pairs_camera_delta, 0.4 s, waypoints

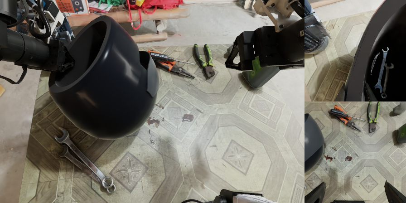R 207 -83 370, -17 8 98, 98 -9 18, 92. L -225 -105 460, 21 -4 98, 97 15 -21, 26. Camera 552, 10 -52 -85

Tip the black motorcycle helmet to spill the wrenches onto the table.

R: position x=+0 y=+0 z=+0 | L: position x=+58 y=+29 z=+42 rotation rx=-3.4 ry=+12.5 rz=-9.2 grip=-26
